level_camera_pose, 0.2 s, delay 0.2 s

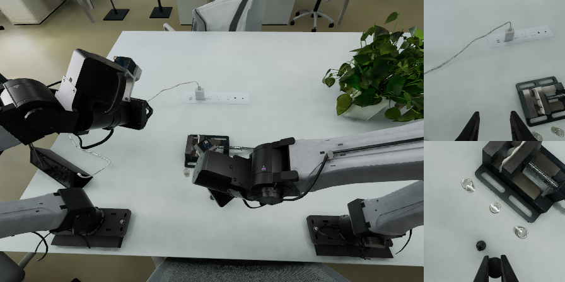R 12 477 187, -29 88 37, 79 -1 62, 15. L -190 355 340, 18 69 70, 97 1 -25, 37. Camera 563, -1 83 56, 100 1 0
R503619297471588537579499562015 L453589335518569570597501475037

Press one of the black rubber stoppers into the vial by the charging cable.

R502613297450578538562501578009 L462597327523556579596497474037
